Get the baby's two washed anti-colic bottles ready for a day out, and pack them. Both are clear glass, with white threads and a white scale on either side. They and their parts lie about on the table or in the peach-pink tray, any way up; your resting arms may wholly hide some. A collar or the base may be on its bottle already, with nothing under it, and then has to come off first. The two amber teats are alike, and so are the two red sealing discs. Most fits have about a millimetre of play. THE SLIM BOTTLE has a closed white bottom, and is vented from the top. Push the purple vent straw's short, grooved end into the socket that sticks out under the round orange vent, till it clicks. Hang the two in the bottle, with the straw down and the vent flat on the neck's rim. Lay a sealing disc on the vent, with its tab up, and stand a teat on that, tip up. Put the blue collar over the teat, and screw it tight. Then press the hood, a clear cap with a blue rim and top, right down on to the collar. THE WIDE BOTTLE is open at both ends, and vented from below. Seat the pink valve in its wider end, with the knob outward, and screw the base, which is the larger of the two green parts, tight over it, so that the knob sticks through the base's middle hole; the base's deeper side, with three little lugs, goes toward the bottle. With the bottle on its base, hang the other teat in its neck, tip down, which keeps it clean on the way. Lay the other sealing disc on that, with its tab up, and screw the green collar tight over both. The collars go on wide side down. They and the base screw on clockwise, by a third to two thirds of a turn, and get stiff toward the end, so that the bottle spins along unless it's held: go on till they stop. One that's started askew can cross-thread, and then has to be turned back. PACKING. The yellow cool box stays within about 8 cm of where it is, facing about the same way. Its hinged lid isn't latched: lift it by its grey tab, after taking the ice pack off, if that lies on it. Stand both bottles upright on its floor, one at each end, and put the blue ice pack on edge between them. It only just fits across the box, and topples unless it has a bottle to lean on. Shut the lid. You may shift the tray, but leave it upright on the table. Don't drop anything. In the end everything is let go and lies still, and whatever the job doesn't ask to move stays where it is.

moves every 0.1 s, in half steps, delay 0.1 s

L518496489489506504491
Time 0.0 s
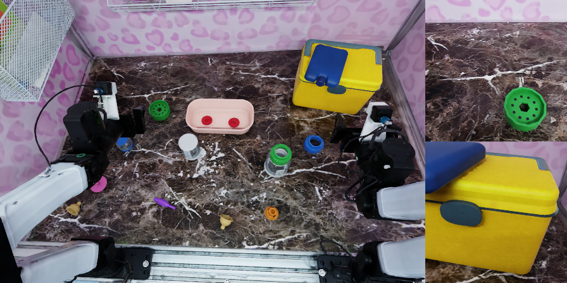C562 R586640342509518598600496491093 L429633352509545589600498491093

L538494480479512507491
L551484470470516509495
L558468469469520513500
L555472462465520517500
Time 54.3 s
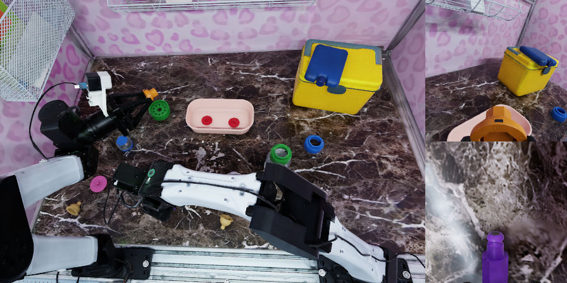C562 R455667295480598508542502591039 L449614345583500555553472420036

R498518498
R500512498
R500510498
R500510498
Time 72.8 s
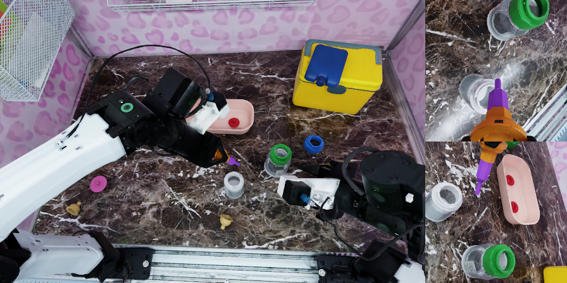C562 R533615296444560557521444580027 L494621309554584502569457442036

R514500500500506500500 L492522485494508562490
R512500500500506500500 L488522484494506562490
R510498500 L478520486494502550490
R508500501 L472518485495502546490
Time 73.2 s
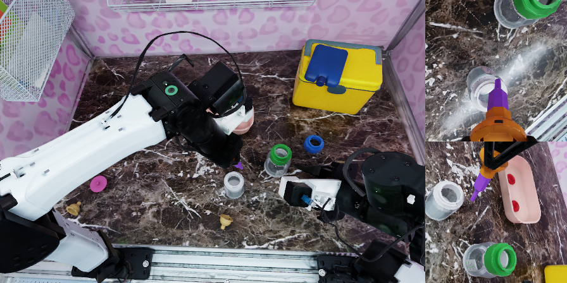C562 R533615296444560557522444580027 L501622308534594499572473437036

R506500501 L470514485495500544490
L480510489495502542490
L482514487495502542490
L480514485493502541490
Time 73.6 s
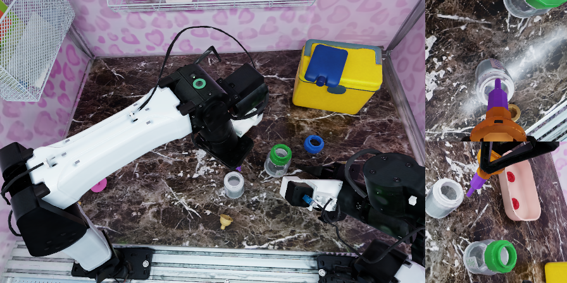C562 R534616296445561557522445580027 L503622308520598499573484434036

L474512486494500538490
L471510489495498534490
L467510491496496528490
L467508491494494523490
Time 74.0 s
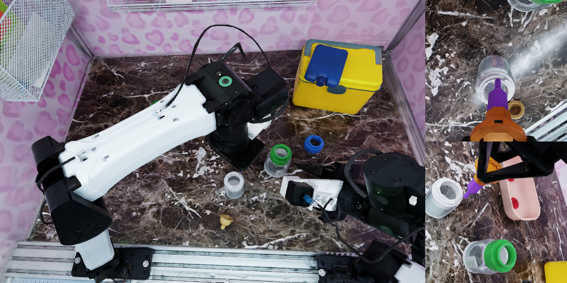C562 R534616296445561558523444580027 L505623307510600498572492431036

L469508491495494519490
L473506492495494517490
L475508494495494515490
L477508494495496515490
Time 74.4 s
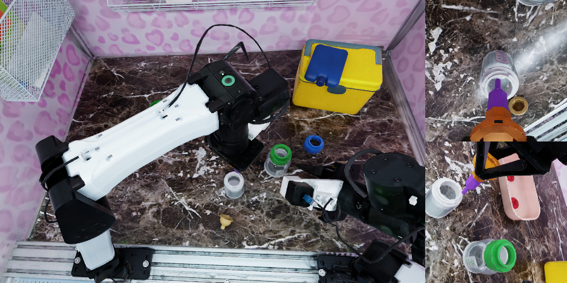C562 R534616296445561558523444580027 L504623307507600498573494432036

L479508493496496514490
L485504495496498510490
L490500496
L494498499
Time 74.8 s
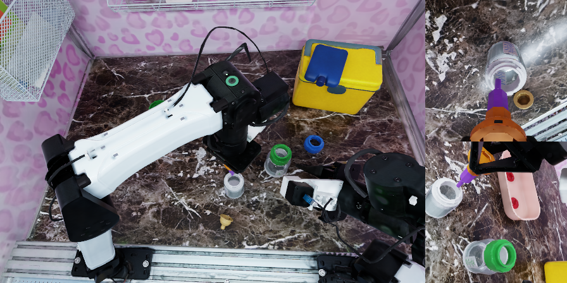C562 R534616296445561558523444580027 L502624306501600496574497433036

hold
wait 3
L505512493
L508522485502500498490
L509534483
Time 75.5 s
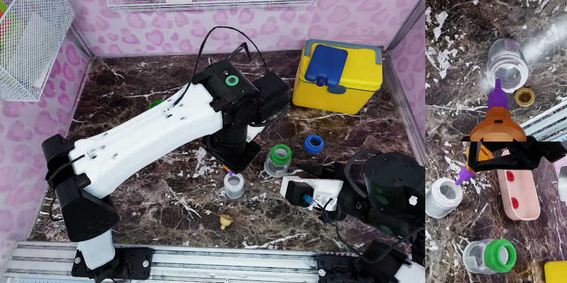C562 R534616296445561558523444580027 L501625306500600496574497433036

L511536484
L511530494505498493490
L510526502506498491490
L510524504508498489490
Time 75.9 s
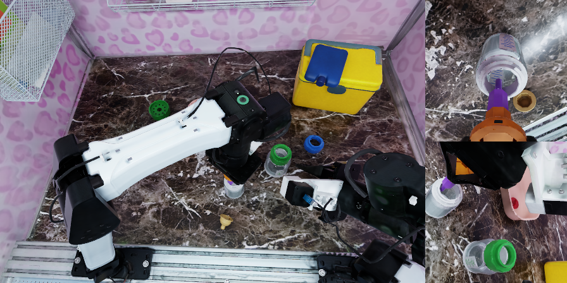C562 R534616296445561558523444580027 L501633303496600494574499433036

L510520504508500489490
L508522503506500491490
L508530503
L506536503
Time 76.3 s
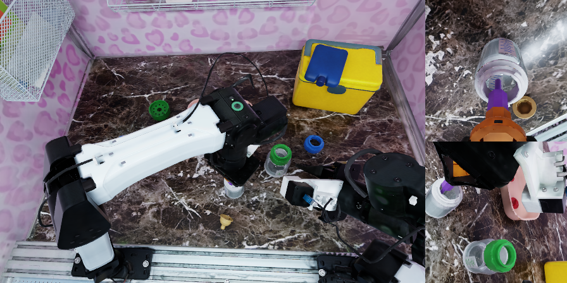C562 R534616296445561558523444580027 L501634303500600497574498433036

L506542503
L508548503
L508548503
L508554503
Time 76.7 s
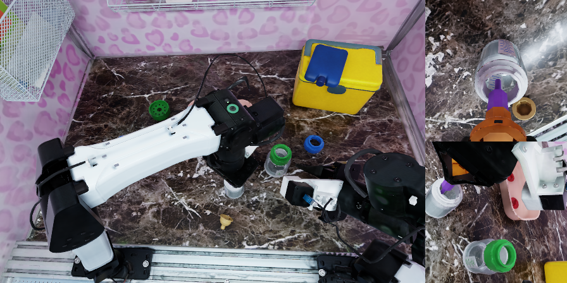C562 R534616296445561558523444580027 L501634303502600498574497433036

L508560503
L508560503
L510560504
L510560504497500506490
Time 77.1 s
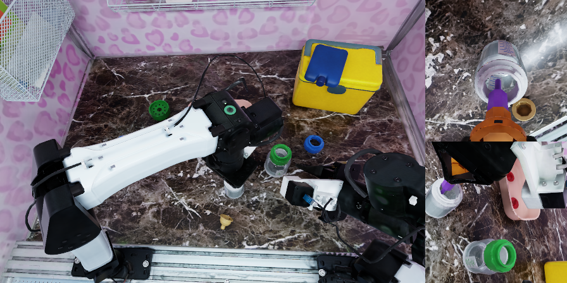C562 R534616296445561558523444580027 L501634302503600498574497433036

L510560504497500506490
L510560504497500506490
L510560504497500506490
L510560504497500506490
L510560504497500506490
L510560504497500506490
L513562506497500506490
L517566509497500506490
L519566509497500506490
L521566509497500506490
L519566509
L519566509
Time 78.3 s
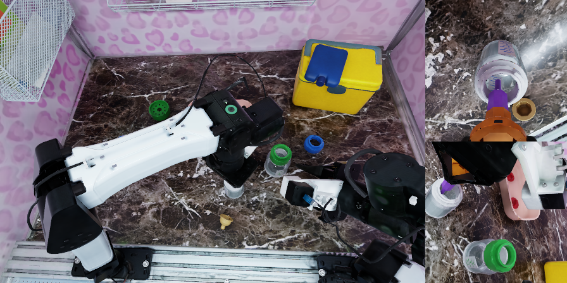C562 R534616296445561558523444580027 L501634303502600498574497433036

L519566509
L519566509
L519566509
L519566509
L519566509
L519566509
L523568510
L526570512
L528572513
L528572513
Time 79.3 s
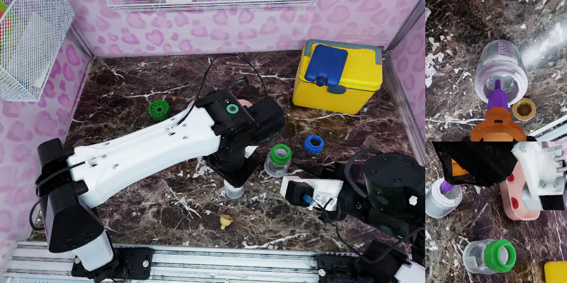C562 R534615296445561558523444580027 L501634303501600498574497433036

L528572513
L528572513
L528572513
L528572513
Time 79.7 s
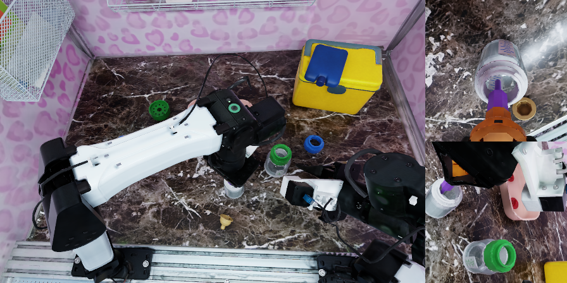C562 R534615296445561558523444580027 L501634303501600498574498433036

L528572513
L528572513
L528572513
L526572512
L528578513
L528584513
L528586513
L528590513
L530596513
L500500500
L500500500
L500504500
L504504501
hold
L504492501
L502480500
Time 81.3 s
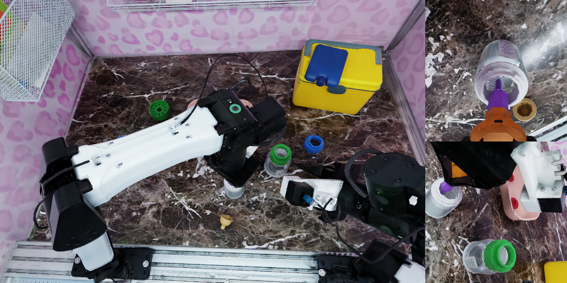C562 R534615296445561558523444580027 L501634303501600498574498433036

L502478500
L498478500
L496488497
L496496497
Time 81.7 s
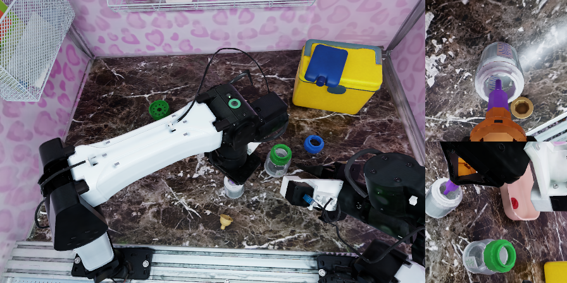C562 R534615296445561558523444580027 L502631303502600498574498433036

L496500497
hold
hold
hold
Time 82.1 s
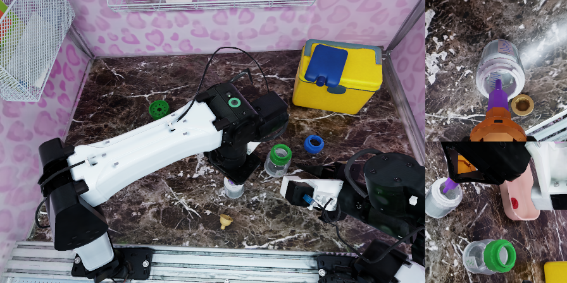C562 R534615296445561558523444580027 L502631303501600498574498433036

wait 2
L504512501
L506524501
L506536501
L506544501
L506540503
L508534503
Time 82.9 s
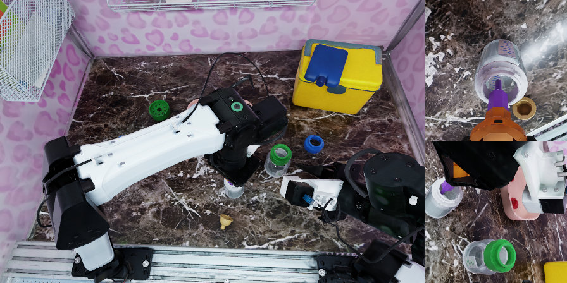C562 R534615296445561558523444580027 L502635303500600497574498433036

L506528503
L504528501
L502528500
L502528500
